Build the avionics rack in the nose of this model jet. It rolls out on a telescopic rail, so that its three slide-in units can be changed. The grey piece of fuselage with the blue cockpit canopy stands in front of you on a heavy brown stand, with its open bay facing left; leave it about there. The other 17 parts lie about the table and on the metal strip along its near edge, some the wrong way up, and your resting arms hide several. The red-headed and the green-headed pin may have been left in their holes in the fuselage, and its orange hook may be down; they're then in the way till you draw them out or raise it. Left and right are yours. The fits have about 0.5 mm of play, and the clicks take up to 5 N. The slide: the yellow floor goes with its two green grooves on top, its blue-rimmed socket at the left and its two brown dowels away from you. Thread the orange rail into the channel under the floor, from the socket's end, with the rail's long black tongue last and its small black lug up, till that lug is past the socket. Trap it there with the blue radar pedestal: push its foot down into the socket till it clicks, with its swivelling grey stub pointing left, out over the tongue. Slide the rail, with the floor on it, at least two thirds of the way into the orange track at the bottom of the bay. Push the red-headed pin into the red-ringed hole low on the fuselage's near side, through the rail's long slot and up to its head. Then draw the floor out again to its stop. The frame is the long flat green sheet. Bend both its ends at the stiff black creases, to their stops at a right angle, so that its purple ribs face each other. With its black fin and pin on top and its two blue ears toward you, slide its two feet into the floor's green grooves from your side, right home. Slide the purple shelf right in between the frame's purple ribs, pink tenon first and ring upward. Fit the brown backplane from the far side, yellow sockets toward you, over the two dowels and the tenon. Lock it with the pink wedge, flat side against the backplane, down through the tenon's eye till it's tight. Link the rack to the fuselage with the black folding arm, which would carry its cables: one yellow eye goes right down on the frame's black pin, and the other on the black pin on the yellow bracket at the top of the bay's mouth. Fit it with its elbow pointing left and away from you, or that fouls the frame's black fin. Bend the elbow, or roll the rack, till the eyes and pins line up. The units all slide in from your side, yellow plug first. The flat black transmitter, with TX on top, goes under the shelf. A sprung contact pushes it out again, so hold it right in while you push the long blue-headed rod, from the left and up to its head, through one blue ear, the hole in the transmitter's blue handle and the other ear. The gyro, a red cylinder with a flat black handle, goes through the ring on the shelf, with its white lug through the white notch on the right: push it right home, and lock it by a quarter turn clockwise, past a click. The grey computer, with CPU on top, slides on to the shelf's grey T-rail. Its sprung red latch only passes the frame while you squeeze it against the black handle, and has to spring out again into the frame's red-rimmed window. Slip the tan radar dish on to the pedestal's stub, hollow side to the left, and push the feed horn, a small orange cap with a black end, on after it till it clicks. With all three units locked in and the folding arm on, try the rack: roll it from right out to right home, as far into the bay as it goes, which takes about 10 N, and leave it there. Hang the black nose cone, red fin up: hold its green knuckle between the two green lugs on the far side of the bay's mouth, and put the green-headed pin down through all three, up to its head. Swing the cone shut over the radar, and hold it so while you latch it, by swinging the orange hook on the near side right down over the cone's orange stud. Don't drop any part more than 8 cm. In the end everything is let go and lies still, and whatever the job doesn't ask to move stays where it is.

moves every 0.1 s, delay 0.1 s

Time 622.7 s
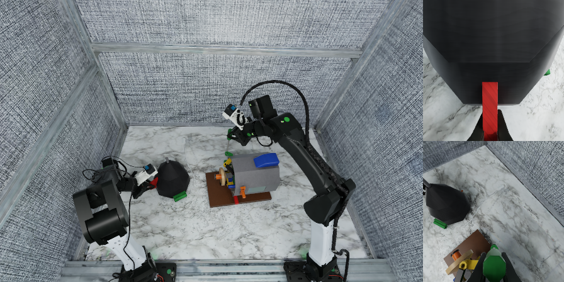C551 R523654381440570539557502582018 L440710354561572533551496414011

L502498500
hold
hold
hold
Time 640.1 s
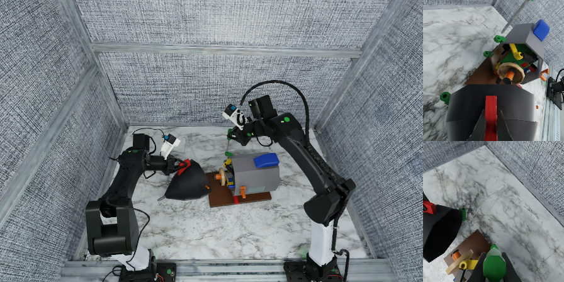C551 R523654381440570539557502582018 L480676360585545526547454425011

L521483488532524500490
L518485490529522499490
L516486492527520499490
L514486495525519498490
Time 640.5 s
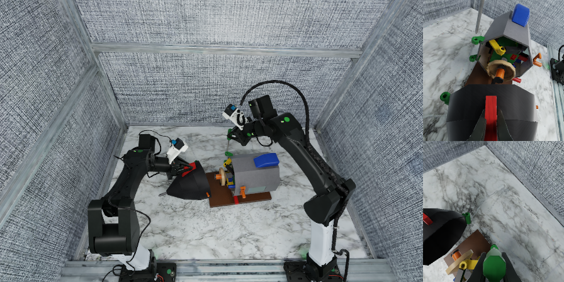C551 R523654381440570539557502582018 L485676357588543518532473409011

L514486495524518498490
L514486495523518498490
L515487494522518498490
L511487496518513497490
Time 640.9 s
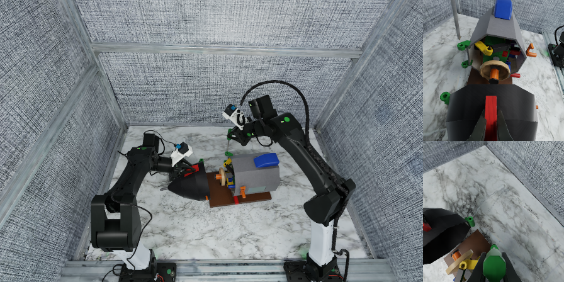C551 R523654381440570539557502582018 L487676355589544512519487403011

L508487498513509496490
L505487500510506495490
L504487501508504495490
L504486502507504495490
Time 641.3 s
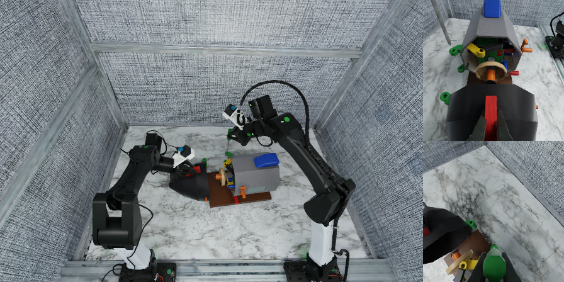C551 R523654381440570539557502582018 L488676354589544509512494401011

L504486502506503495490
L504488502505503495490
L503492501504502497490
L502496501502501498490
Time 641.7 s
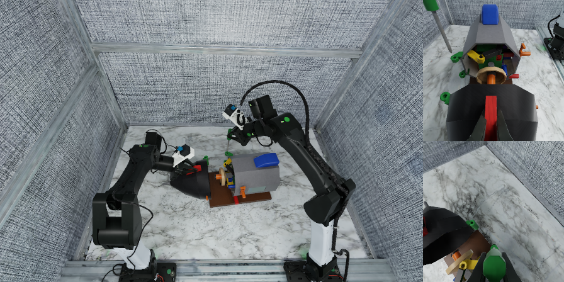C551 R523654381440570539557502582018 L489674355591541508510498401011

L501498501
hold
hold
hold
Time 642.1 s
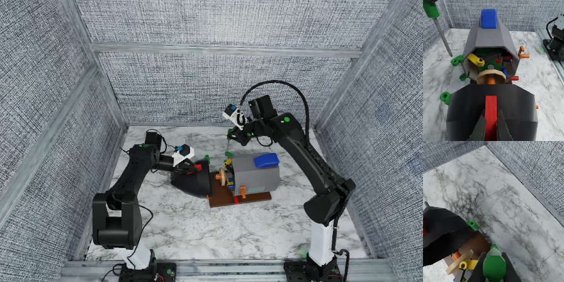C551 R523654381440570539557502582018 L490673355592539508509499400011

hold
hold
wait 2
L503501501
L506501501
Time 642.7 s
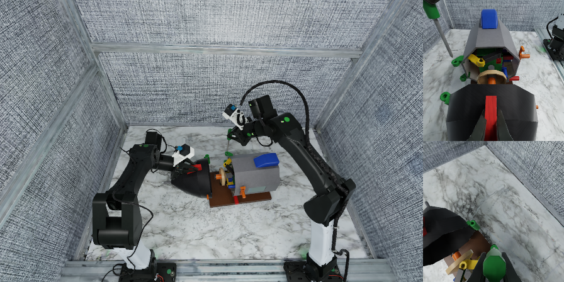C551 R523654381440570539557502582018 L490673355592539508509500400011

L508501501
L506501501
L506502501
L506503501
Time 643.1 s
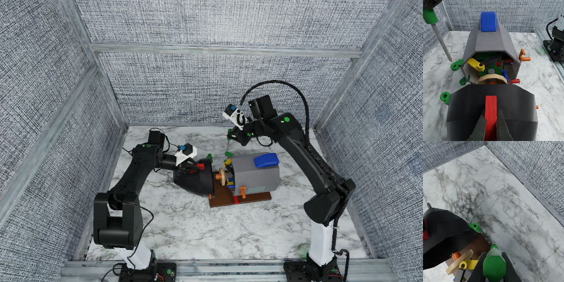C551 R523654381440570539557502582018 L492672356592538507508500400011

L507504500
L505505499
L505505499
L505505499
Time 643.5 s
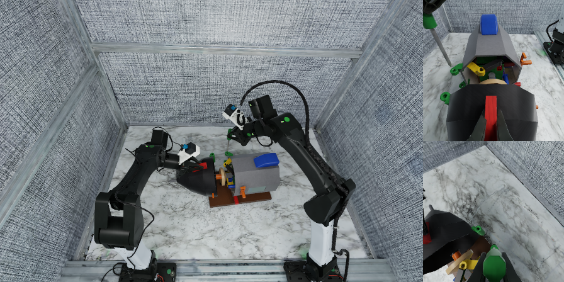C551 R523654381440570539557502582018 L495672356592537507508500400011

L506505500
L505505499500498502490
L504505500501498503490
L504505500501498503490
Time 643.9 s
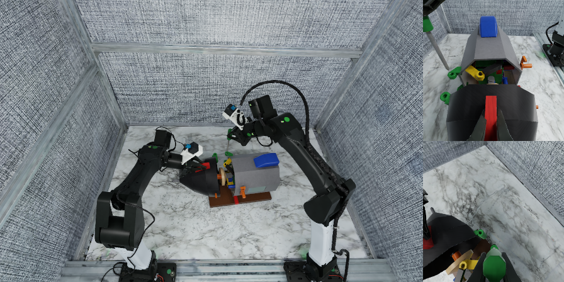C551 R523654381440570539557502582018 L498672356593537506507499400011

L505504501501498503490
L506504500502498503490
L507503500502498502490
L508502500502498502490
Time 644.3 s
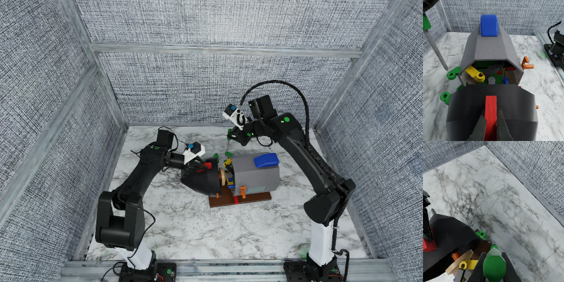C551 R523654381440570539557502582018 L500672357592538506507498400011

L506502501502498502490
L504502502502497502490
L504502502502497502490
L505502502503497502490
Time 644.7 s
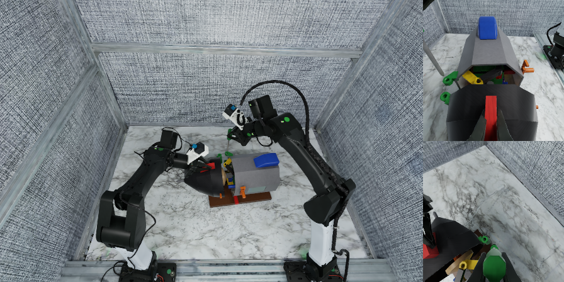C551 R523654381440570539557502582018 L503672357593537505507498400011

L505502502503497503490
L504502503503497503490
L501502503503497503490
L498502503503497503490
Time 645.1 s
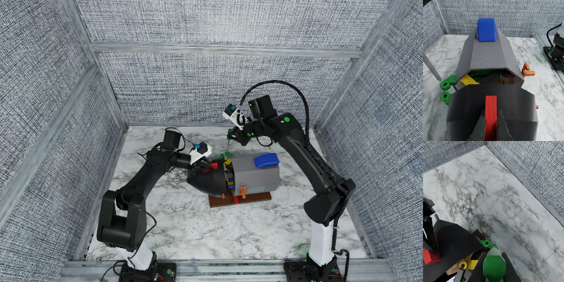C551 R523654381440570539557502582018 L506672357593537505506498400011

L497502503503497503490
L497502503503497503490
L497502503503497503490
L497502503503497503490
L497502502502497502490
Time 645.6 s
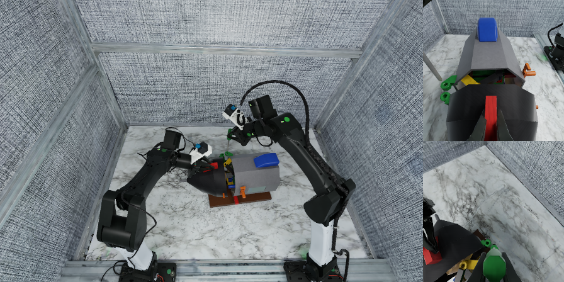C551 R523654381440570539557502582018 L506673357593537506507498400011

L498501500502498502490
L498499499
L499497500
L499498500
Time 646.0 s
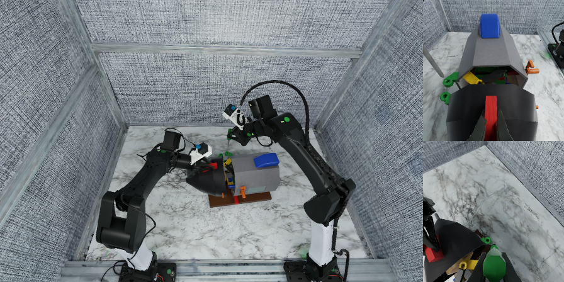C551 R523654381440570539557502582018 L505673357592539508509500400011

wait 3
L502500500
L505500500
L507500500
L508500500
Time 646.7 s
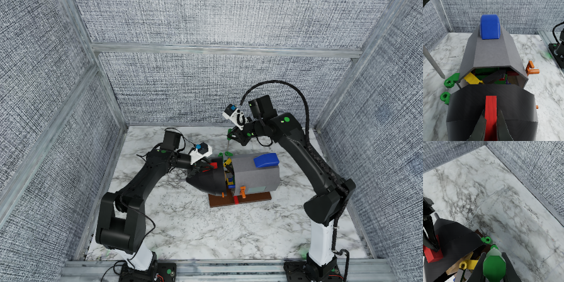C551 R523654381440570539557502582018 L505673358592539508509501400011

L507502500
L505504501
L503506501
L502507501
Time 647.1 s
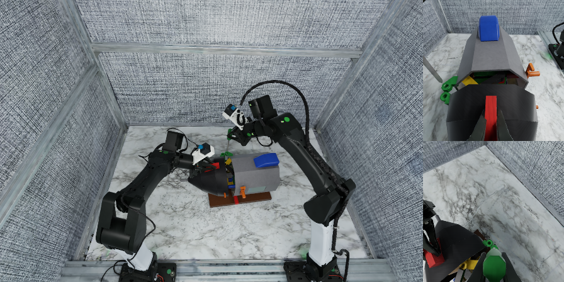C551 R523654381440570539557502582018 L507673357592539508508501400011

L502506501
L502504501
L503502501499500501490
L505502501498500503490
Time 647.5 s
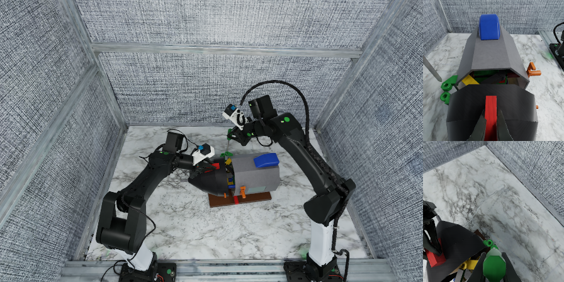C551 R523654381440570539557502582018 L507674357592539508509501400011

L506501501498500504490
L506499502498499505490
L506499503498499505490
L506499504498499505490
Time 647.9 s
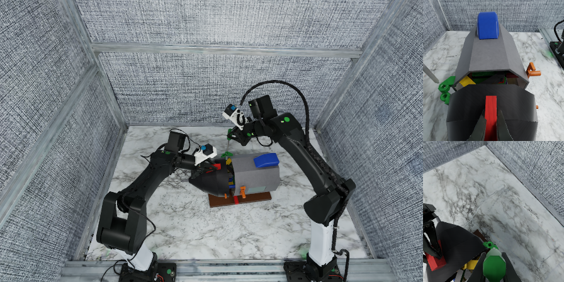C551 R523654381440570539557502582018 L509674357590542508508501400011

L506499504498499505490
L506499505498500504490
L507499505498500504490
L507499505498500503490
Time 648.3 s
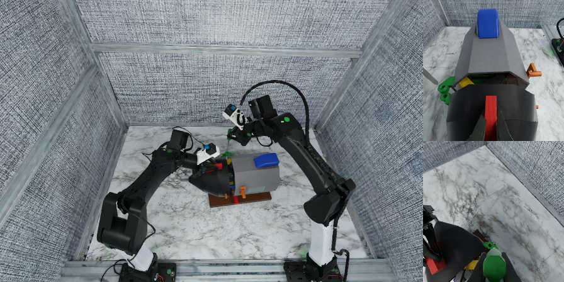C551 R523654381440570539557502582018 L510673357588546509509501400011

L508499505
L509499506
L510499506499501501490
L511498507
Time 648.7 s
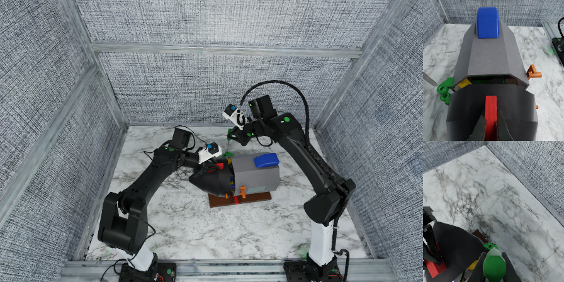C551 R523654381440570539557502582018 L511673357587549508510500400011

L509498506
L506499506
L504499506
L504499506
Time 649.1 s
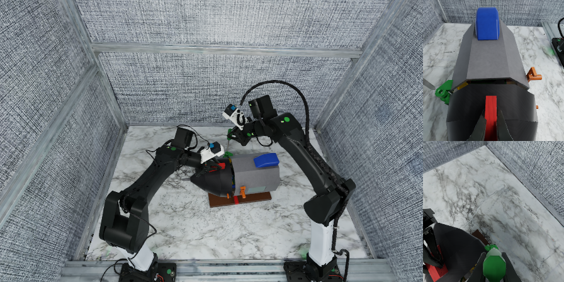C551 R523654381440570539557502582018 L513672357587549508509500400011

L504499506
L504499506
L504500505
L503500503
L501500501
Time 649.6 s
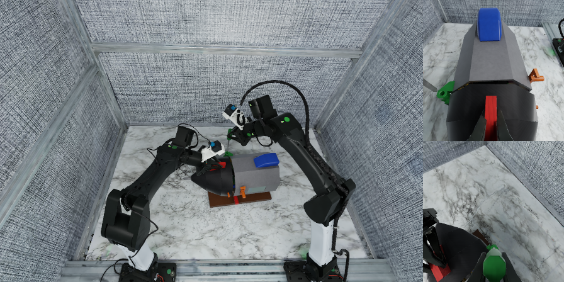C551 R523654381440570539557502582018 L513672358587549508509499400011

L501500501
hold
R500503501499499499490
R501506502498499499490
R501508502497499498490
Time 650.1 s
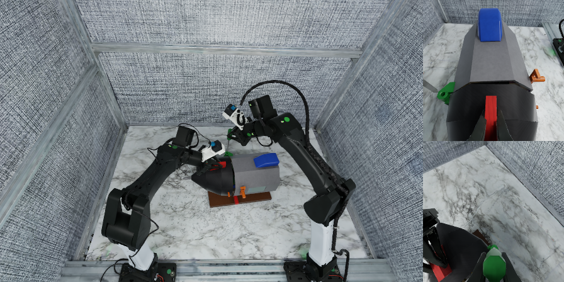C551 R523654381440570539557502582018 L514672359587549508509499400011

R500509502497499499490
R500510502497499499490
R500509501498499499490
R501509501
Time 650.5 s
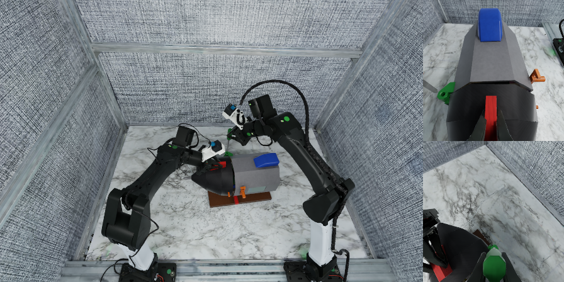C551 R523654381440570539557503582018 L514672359587549508509499400011

R501508501
R501508501
R500508501
R501507501
R500505500
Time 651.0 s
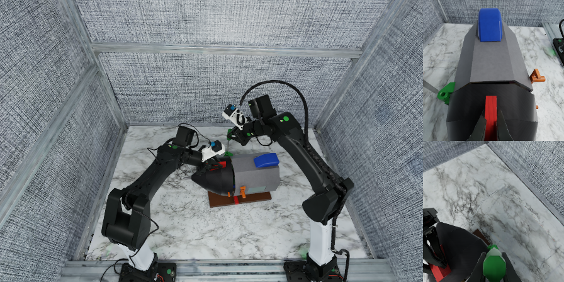C551 R523655381440571538556503583018 L514672359587549508509499400011

R501502499
hold
hold
hold
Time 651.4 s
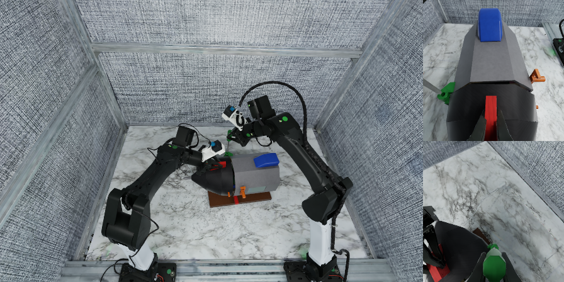C551 R523657381441572537556504583018 L514672359587549508509499400011

R500498500
R500498500
R500498500
R500498500
R500498500
R500498500
R500498500
hold
hold
R500498500
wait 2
R500500500
R501501500
R500502500
hold
R500498501
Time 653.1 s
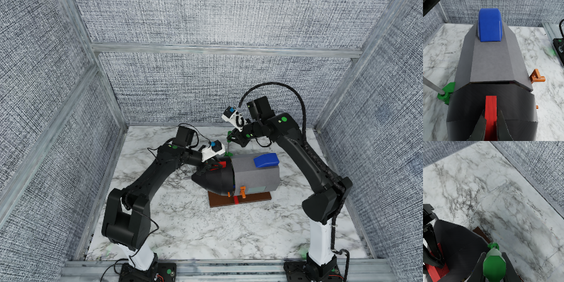C551 R523658381441572536556504583018 L514672359587549508509499400011

R500497501
R500497501
R500496500
R500496500
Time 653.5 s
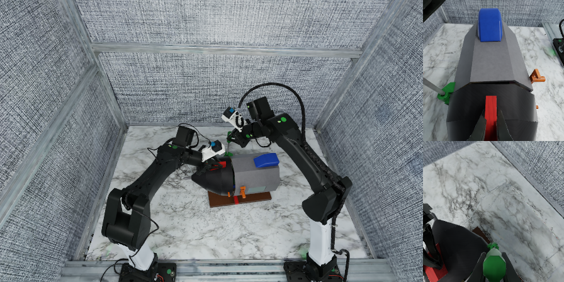C551 R523659381441572536556504583018 L514672359587549508509499400011

R500496499
R501495499
R501494499
R500496499
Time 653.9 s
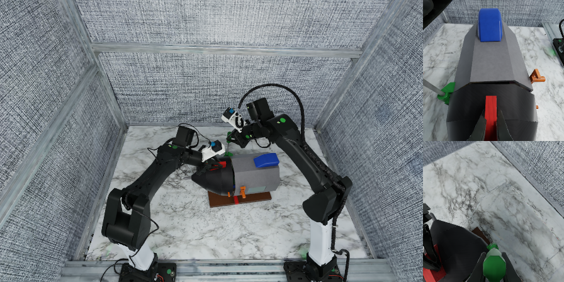C551 R523660382441572536556504583018 L514672359587549508509499400011

R500498499
R500501499
R501502499
R501501499
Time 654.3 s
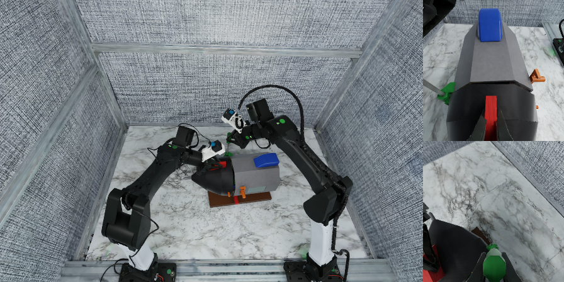C551 R523661382441572536556504583018 L514672359587549508509499400011

R500502499
R500503499
R500503499
R500503500
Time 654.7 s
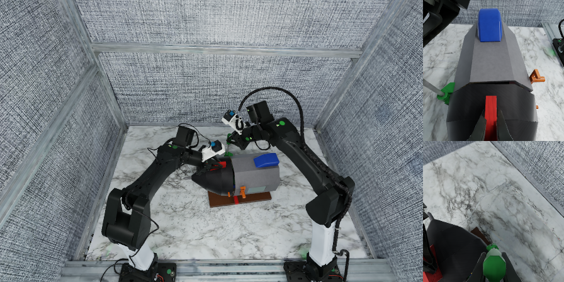C551 R523662381441571537556503583018 L514672359587549507509499400011

R500503500
R500503500
R500503500
R500502500
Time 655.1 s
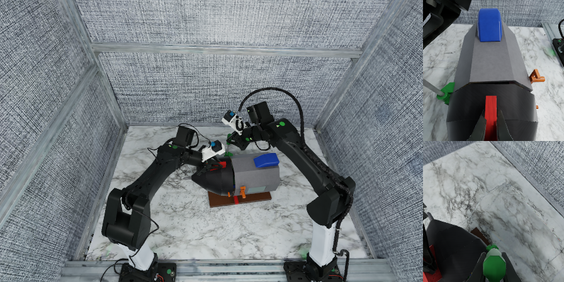C551 R523662381440571537556503583018 L514672358587549507509499400011

R500502500
R500502500
R500502500
R500502500
hold
R500502500
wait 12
R500504500
R500508500
R500509500
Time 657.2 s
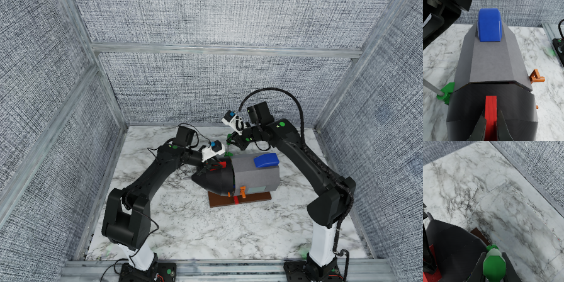C551 R523662381440571538556503583018 L514672358587549507509499400011

R499512501
R499514501
R499515502
R499518502
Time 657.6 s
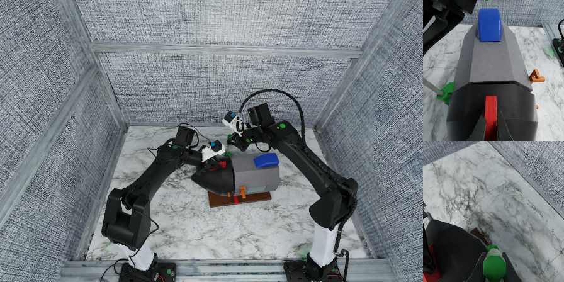C551 R523663381440570539556503583018 L514672358587549507509499400011

R499519502
R499517502
R499513502
R500512501
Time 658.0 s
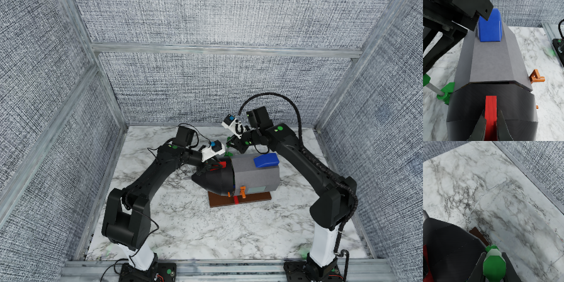C551 R523667381440571538556503583018 L514672359587549507509499400011

R500511501
R500511501
R500509501
R500508501
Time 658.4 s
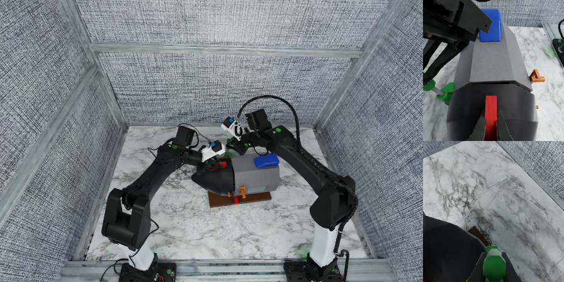C551 R523671381440571537555503583018 L514672358587549507509499400011

R500508501
R500508501
R500508501
R500506501
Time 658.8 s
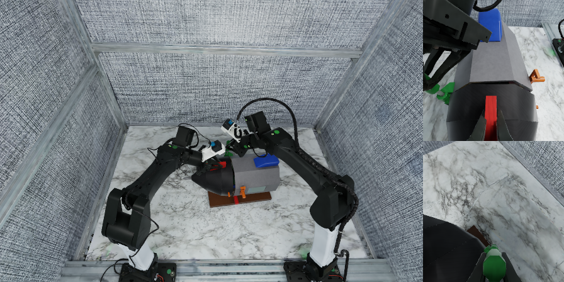C551 R523673381440571537555503583018 L514672358587549507509499400011

R500508501
R500506501
R501507501
R500507501
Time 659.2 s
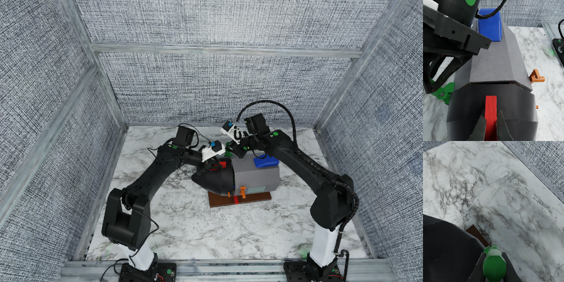C551 R523676381440571537555503583018 L514672358587549507509499400011

R500507501
R501505500
R501507500
R501505500
